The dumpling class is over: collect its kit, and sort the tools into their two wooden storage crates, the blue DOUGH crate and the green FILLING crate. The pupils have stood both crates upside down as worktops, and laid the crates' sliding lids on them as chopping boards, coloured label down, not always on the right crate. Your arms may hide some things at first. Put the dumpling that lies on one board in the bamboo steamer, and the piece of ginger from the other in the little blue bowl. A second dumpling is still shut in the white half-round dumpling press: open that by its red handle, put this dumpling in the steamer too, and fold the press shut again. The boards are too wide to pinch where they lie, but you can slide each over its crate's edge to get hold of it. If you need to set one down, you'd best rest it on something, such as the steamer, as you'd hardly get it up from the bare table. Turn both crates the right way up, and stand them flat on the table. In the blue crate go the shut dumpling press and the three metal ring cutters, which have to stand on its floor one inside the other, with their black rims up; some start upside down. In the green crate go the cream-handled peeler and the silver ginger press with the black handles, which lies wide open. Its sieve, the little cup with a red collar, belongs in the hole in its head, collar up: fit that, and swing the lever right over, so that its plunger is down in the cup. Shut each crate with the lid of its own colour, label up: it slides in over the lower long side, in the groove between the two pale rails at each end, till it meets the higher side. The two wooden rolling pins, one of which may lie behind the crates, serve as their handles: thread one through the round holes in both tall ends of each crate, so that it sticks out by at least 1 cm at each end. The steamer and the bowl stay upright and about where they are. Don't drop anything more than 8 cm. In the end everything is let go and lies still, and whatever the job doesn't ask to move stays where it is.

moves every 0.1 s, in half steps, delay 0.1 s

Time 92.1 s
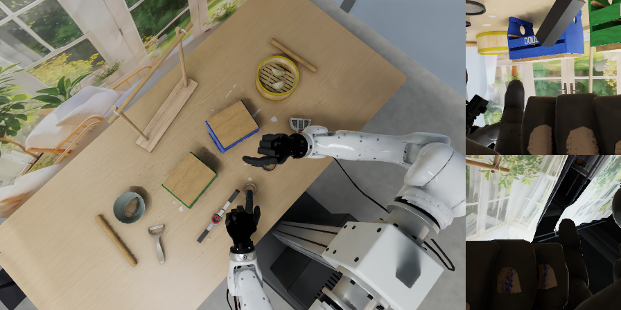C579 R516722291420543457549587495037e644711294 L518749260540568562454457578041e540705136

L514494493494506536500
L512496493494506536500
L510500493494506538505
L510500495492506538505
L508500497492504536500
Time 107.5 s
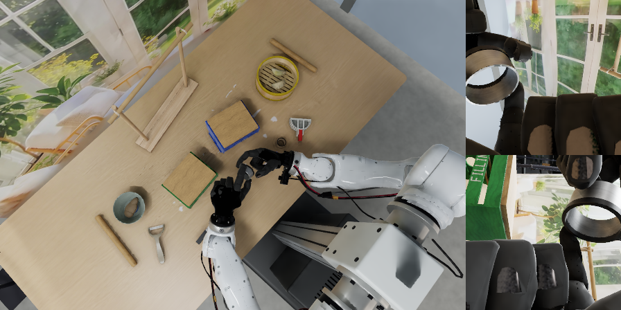C579 R515736283438445444578468446042e645716277 L511734282562537569465435567040e524718160

R500498498500498500482
R500498498500498500482
R500498498500500500482
hold
hold
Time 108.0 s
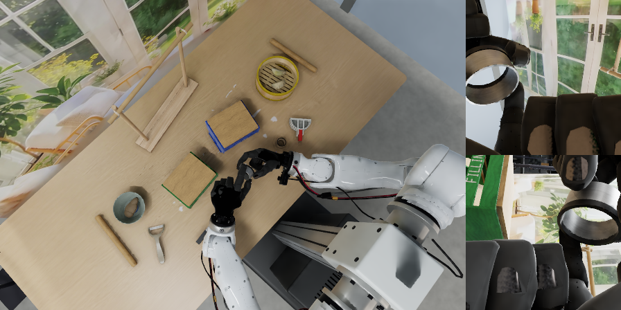C579 R515736283438445444578468446042e645716277 L511734282562537569465435567040e524718160

hold
hold
L498502500500500502520
L498502500500500502520
L498502500498500500512
hold
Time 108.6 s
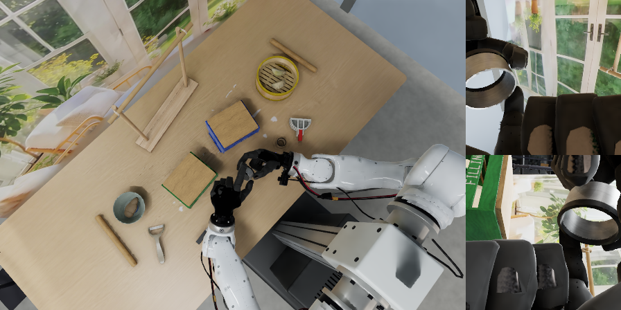C579 R515735282439445444578468447042e645716277 L511734282562538569465435567053e524718160

hold
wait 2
L491492489
L481484479
R509510513515498491490 L470478466
R521520521527496484490 L464474460
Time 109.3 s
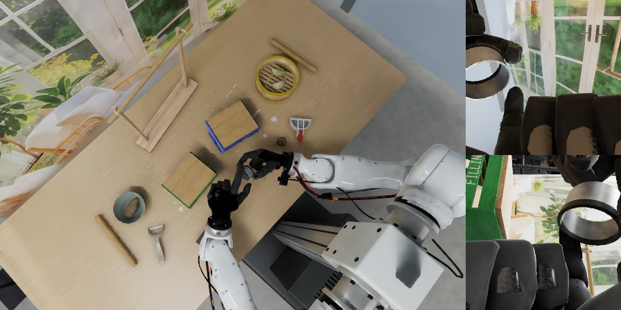C579 R516736283438448441578468446042e646715279 L507732278562538569465435568054e523717158

R526522528531496480490 L477482477
R526520526531496478490 L494490494
R526518526531496480490 L504496500
R525518524531496480490
R525520524533496480490
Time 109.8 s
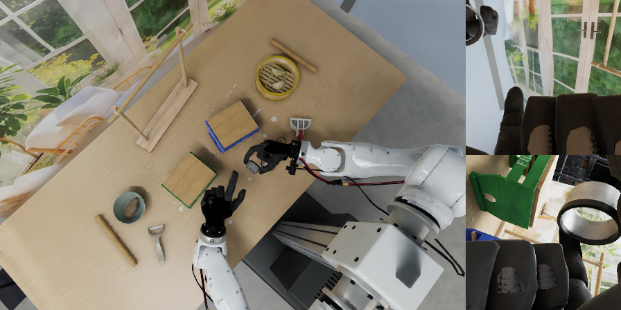C579 R522743290433480429574470439042e653709286 L504730275562538569465435568054e522715155

R525518524533496480490
R527520524531496480490
R527518524531496480490
R525520524531496478490
R525518524531496478490
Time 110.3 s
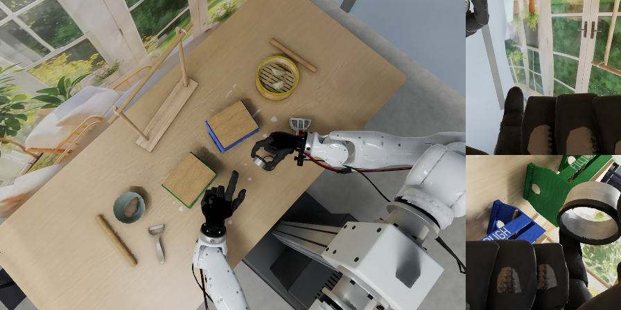C579 R530749297435519426570475433042e658701294 L504730275562538569465435567054e522715155

R525518522531494480490
R525520522531494480490
R525520522531496480490
R525520520531496480490
R525522518531496478490
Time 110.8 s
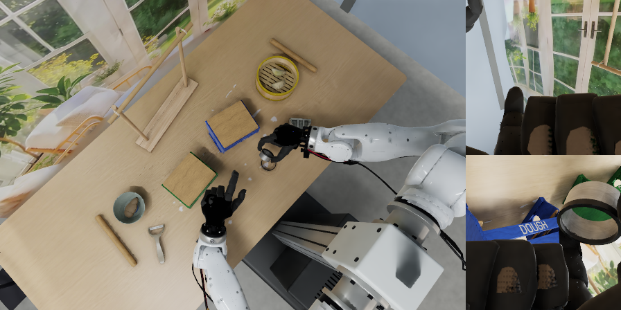C579 R536755303443548433568482429042e660695300 L504730275562538569465435567054e522715155

R525522520529496478490
R523518519529494480490
R523520519531494480490
R523520519531496480490
R525520520531496478490
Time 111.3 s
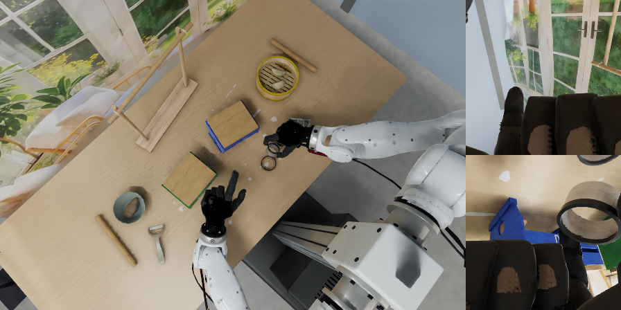C579 R542761309458575449568489427042e660692304 L504730275562538569465435567054e522715155

R525520520529494478490
R523520519529494480490
R521520517529496482490
R517518513523498483490
R513514509517498487490
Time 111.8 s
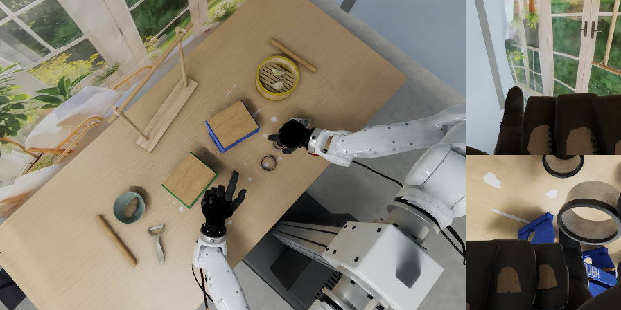C579 R548766315475592471569496428042e658691307 L504730275562538569465435567054e522715155

R506506504508498495490
R508508504508498495490
R509508509510498493490
R509510509510500493490
R509508509510500493490
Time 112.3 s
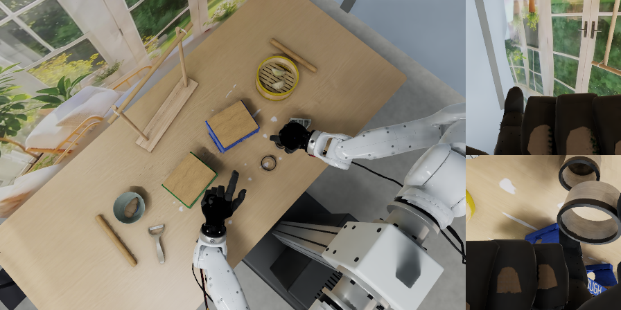C579 R550768317481596480570499429042e657691308 L504730275562538569465435567054e522715155

R510510507510498493490
R508508506510498493490
R504506504504500496490
hold
hold
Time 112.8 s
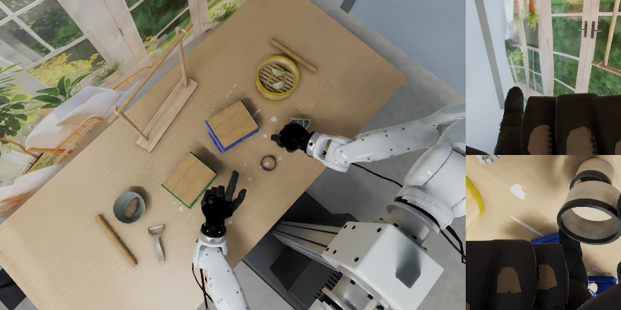C579 R552770318485598485571500429042e657692308 L504730275562538569465435567054e522715155

hold
hold
R500506506500502502490
R499512512500502506490
R501516510
R504518504
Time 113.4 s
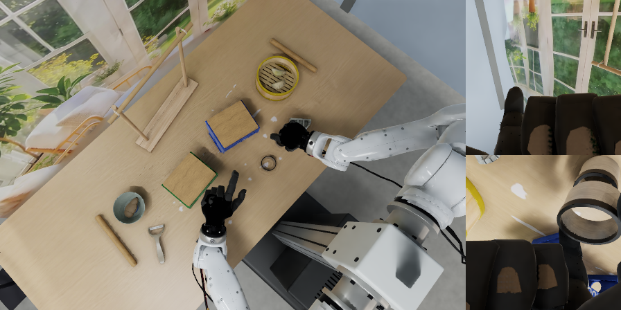C579 R551771319483597485570502429042e656693308 L504730275562538569465435567054e522715155

R502516500
R502516500
R502518500
R500518498
R500516498
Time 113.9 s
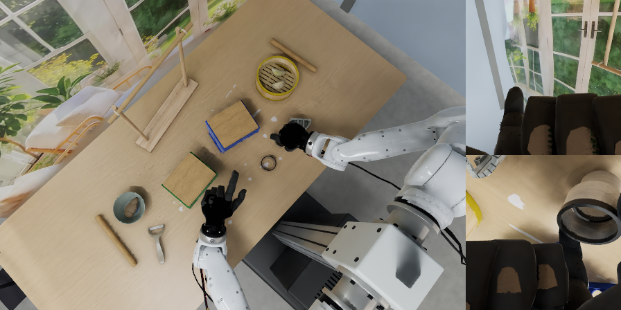C579 R551775320483597485570502429042e656695306 L504730275562538569465435567054e522715155

R500516498
R502516500
R502516500
R502510500
R500504498
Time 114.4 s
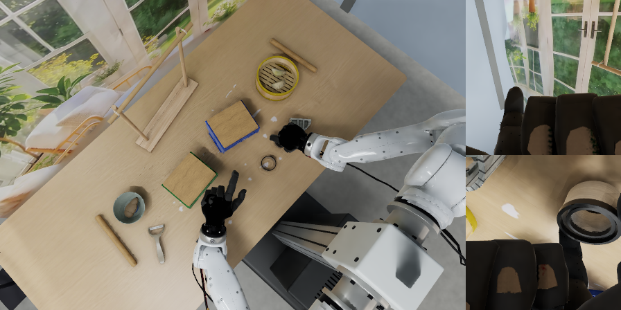C579 R552779320483597485570502429042e655696305 L504730275562538569465435567054e522715155

hold
hold
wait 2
R500502500500500500514
R500502500500500500511
R500500500500500500505
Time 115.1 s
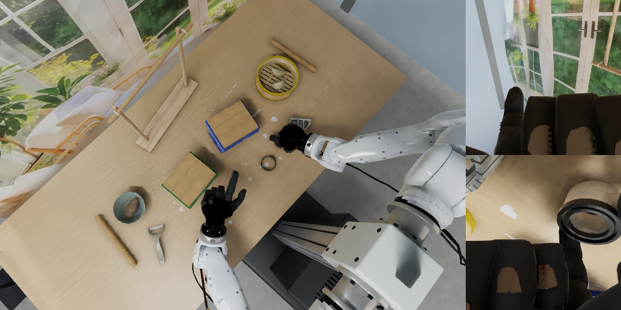C579 R552779319483597485570502429047e655696305 L504730275562538569465435567054e522715155

hold
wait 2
R500478500
R500458498
R494456494
R491466485498498502500
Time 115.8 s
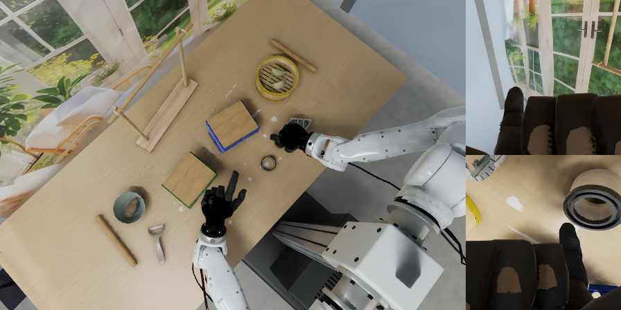C579 R551773319483597485570501429047e656695306 L504730275562538569465435567054e522715155

R484480473496494504507
R480490465494494506507
R475498454492492505510
R473500452492492505508
R477500458494494506500
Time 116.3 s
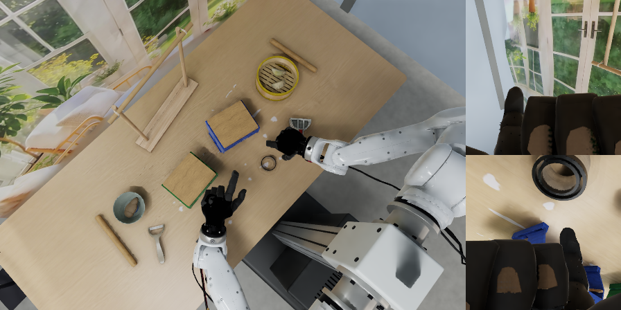C579 R546771310480596479574500433058e655695306 L504730275562538569465435567054e522715155

R486500473496496504500
R489500479496496502507
R487500479496496502507
R487500481
R491502485498498502500
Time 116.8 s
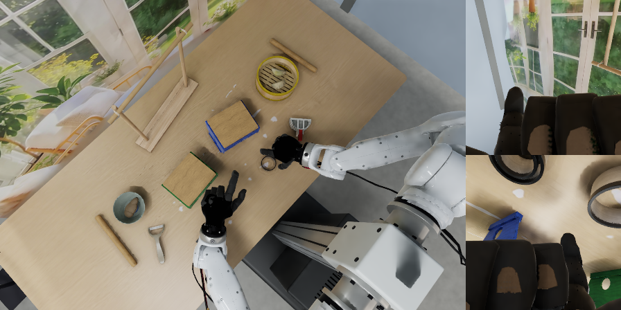C579 R543771303479594475577500436065e654698304 L504730275562538569465435567054e522715155

R493502486
R495502488498498502500
R495502488
R495502490498498500500
R496502494
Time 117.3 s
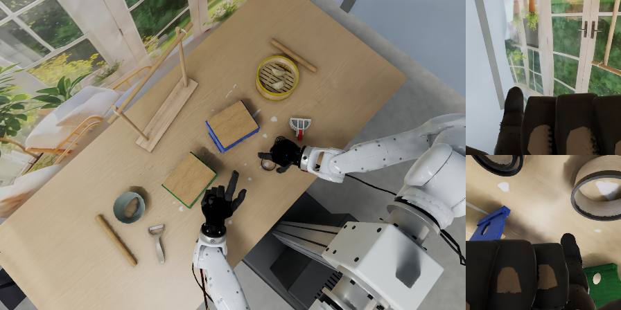C579 R541771300478594473578500437065e653700303 L504730275562538569465435567054e522715155

hold
hold
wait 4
R500514498
R498524496
R498524498
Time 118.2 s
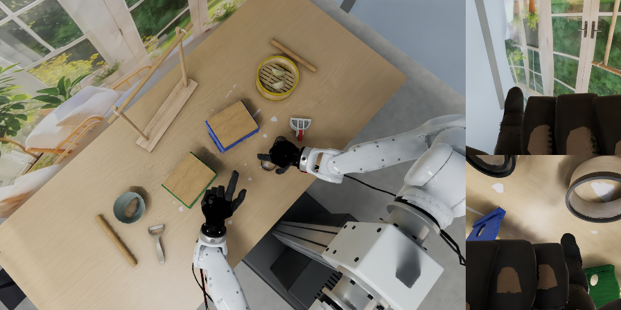C579 R541774300478594473578499437065e653701302 L504730275562538569465435567054e522715155

R498518500
R500514500
R500514500
R498514500
R498514500
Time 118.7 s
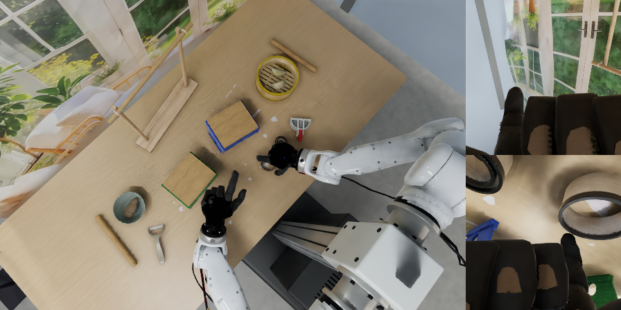C579 R541778300479594473578499437065e652703301 L504730275562538569465435567054e522715155

R498512500
R500506500500500500465
R500500500500500502465
R500500500500500500483
R502500502500500500483
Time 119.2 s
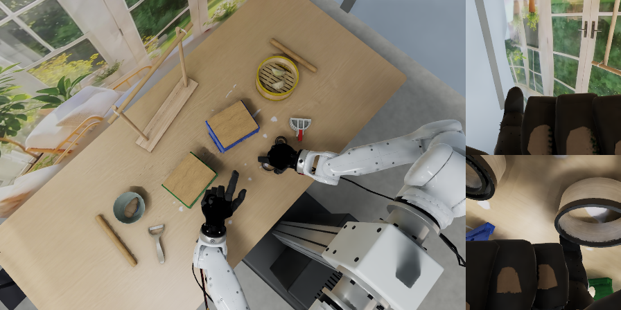C579 R540779299478594472578499437052e651704300 L504730275562538569465435567054e522715155

R500500502502500500483
hold
hold
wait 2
R502478502
R502456504
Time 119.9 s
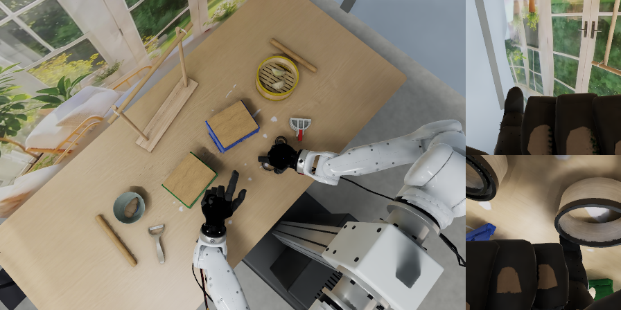C579 R541778299479594473578499437052e652702301 L504730275562538569465435567054e522715155

R503448516496496502490
R508454527494494502490
R517462547496492502490
R523468556494490502490
R530482560500494500490
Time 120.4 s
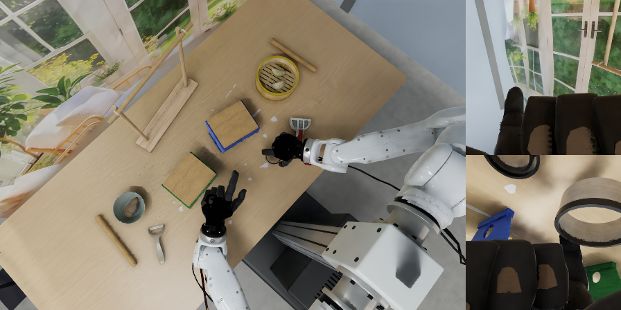C579 R545768309480592466581496442052e656692308 L504730275562538569465435567054e522715155

R529490552504496500490
R526498538
R516500525
R515504517504498500490
R515506515
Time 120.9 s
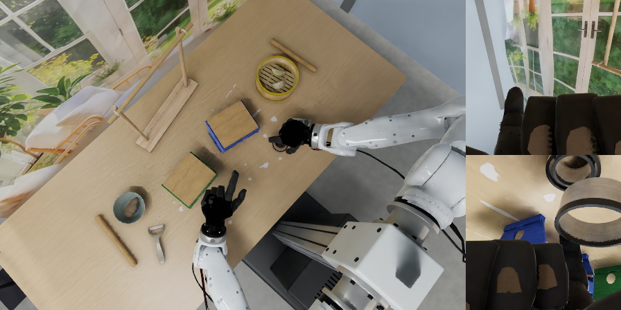C579 R550767316480593468582498443052e659685312 L504730275562538569465435567054e522715155

R515506517504500500490
R513504515
R511504513504500500490
R511504513
R511504513
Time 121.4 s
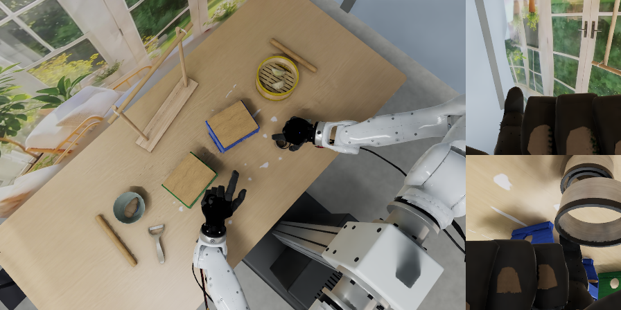C579 R553769319480593470583499444052e660683312 L504730275562538569465435567054e522715155

R509504513504500498490
R505502508
hold
hold
hold
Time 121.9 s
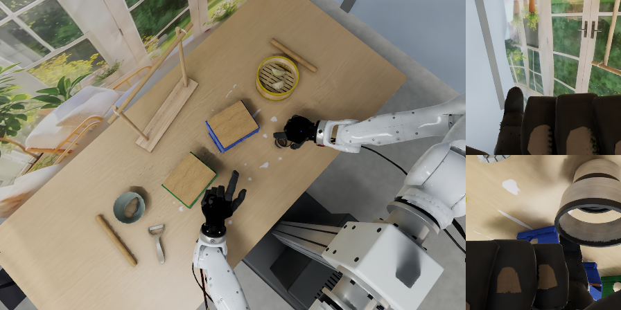C579 R554769320481594471582500443052e660683312 L504730275562538569465435567054e522715155

R494506502498502502490
R486512501
R486516499
R492516501
R498514500
R498512500
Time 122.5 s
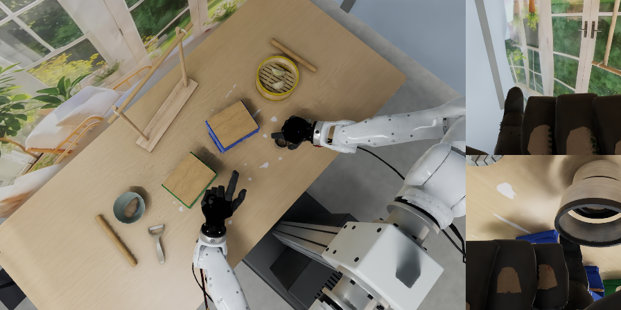C579 R552773321480594471582500443052e659687311 L504730275562538569465435567054e522715155

R498516500
R498516500
R498516500
R498514500
R498514500
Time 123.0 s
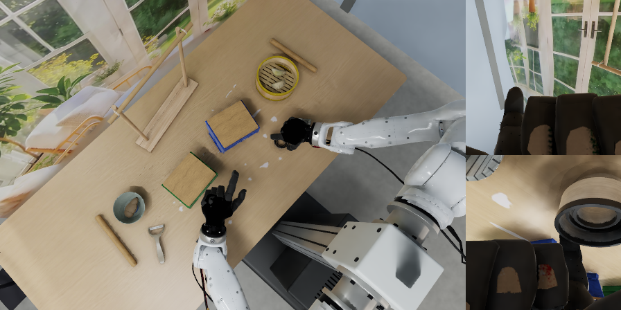C579 R552777321480594471582500443052e658689310 L504730275562538569465435567054e522715155

R498514498
R498510498
hold
hold
hold
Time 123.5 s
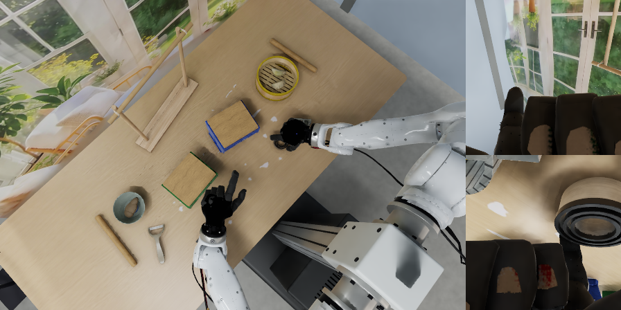C579 R552779320480593471582500443052e657690309 L504730275562538569465435567054e522715155

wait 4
R500500500498502500514 L486502497499494486500
R500500500498502500511 L474504494496488472500
R498474500500500500506 L469510490492484465500
R498448500 L469510488492484465500
R485442491496496502500 L471506490494486468500
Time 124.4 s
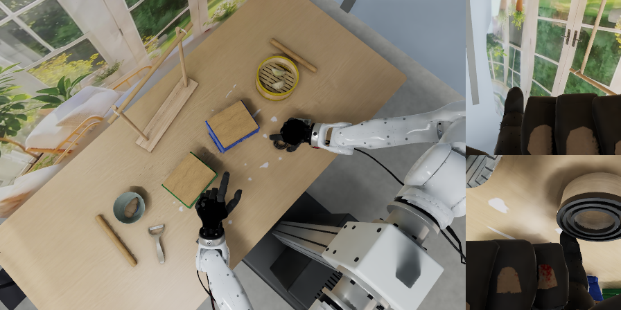C579 R552774321480593471582499442057e657689310 L498731274562526574444449565054e526716153

R475450480490494501500 L470504492494486468500
R462456472486490501509 L472504492494486468500
R450458467484486503509 L475502490494486470500
R459468475488490503500 L482502493495490480500
R459470477486490503509 L484500495497492484500
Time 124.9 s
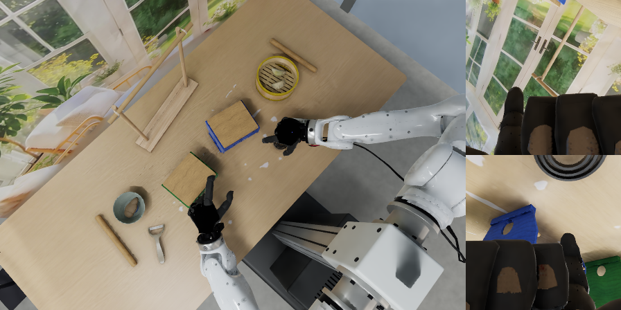C579 R544765314482589458586494450065e656688313 L492733272559514580426470560054e532715151

R452468467482486503508 L480500495495490480500
R446462469482486503500 L480500495495490478500
R442466472484486503508 L480500495497490478500
R437470476486486503508 L478502495496490476500
R439472478486486503500 L480502495495490478500
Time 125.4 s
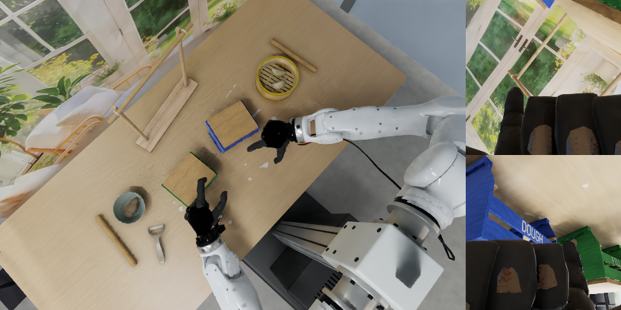C579 R530757305488581443592488464079e648695313 L486734271553505584416489554054e535715150

R437480488490486505505 L480500493497490480500
R430486498492486505505 L480500493495490478500
R432490500494488504500 L480500495495490478500
R432492506496488506500 L478498495496490476500
R429498510497486508500 L476500492496488474500
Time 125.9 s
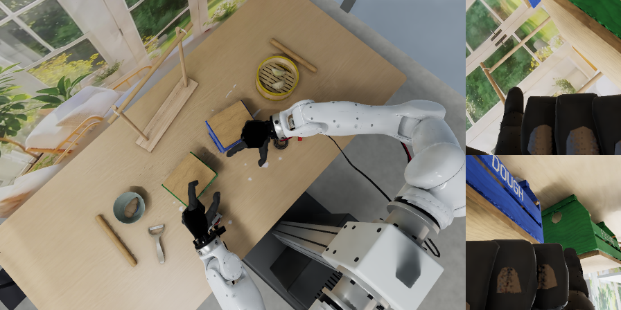C579 R514753303493576436597490478084e633703314 L481735269546498589412510546054e539715149

R445500513500490506500 L482498495497490480500
R455502509500494504500 L480500495495490478500
R456504505498492502500 L472502492494486470500
R464514500498494502505 L468500492494484468500
R476522496500498500505 L468498492496484468500e504500502
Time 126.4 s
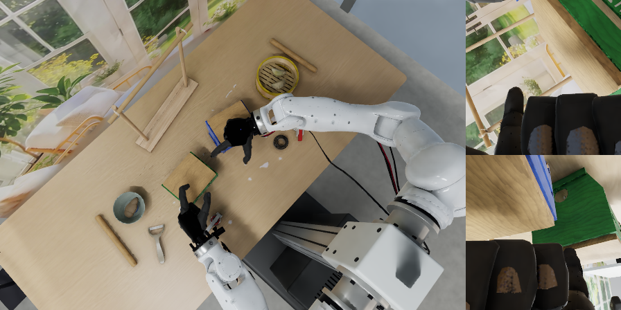C579 R501754304494575435599495485086e620707314 L474736267534493594413535534054e541715149

R491524491 L468498492496486468500e500502504
R495516492 L470500492494486468500
R498508498 L466496492494484468500
R500504498 L468494494494486468500
L466494494496486468500
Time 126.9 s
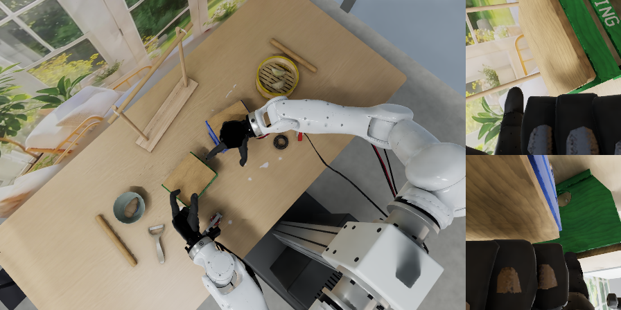C579 R500758303495576435599494486088e617708313 L467738265518491598425563519054e542716152

L466494494496484468500
R491500487 L466496494494484468500
R479500477 L466494494496486468500
R476500470 L476492496499492484500
R478500473 L488492499
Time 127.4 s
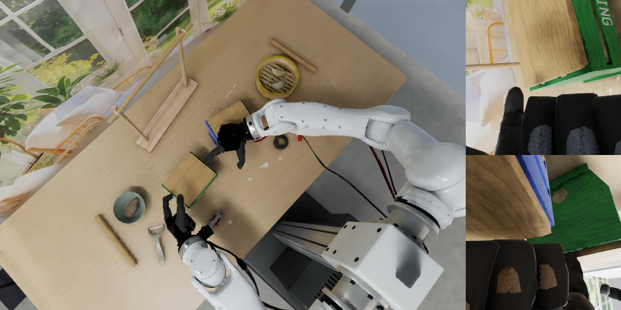C579 R496758299495575435599494486088e615709312 L459738263503493600443582508054e541719158

R487500483
R489500485
R487502485
R487502481
R493504490
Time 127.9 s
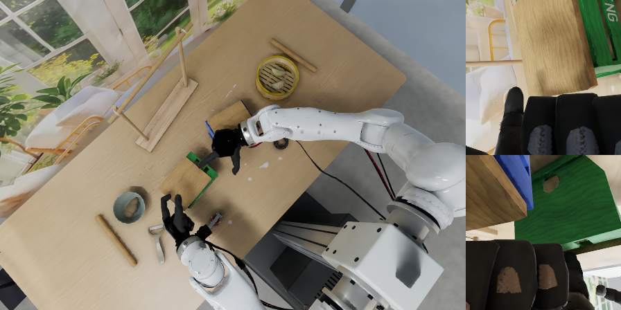C579 R493757295495575434599494486088e612710311 L459738263503493600443582508054e540719159

R495504492
R495504490
R493504488
R493504488
R493504488
